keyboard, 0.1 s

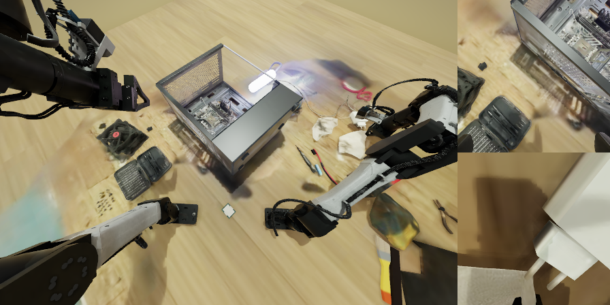R 650 542 293, 14 98 11, 77 -18 62, 8. L -254 245 227, 4 88 47, 100 -1 -7, 94. Camera 561, -2 94 35, 100 2 0

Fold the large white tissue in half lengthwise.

R> r10 i1 l1 x5
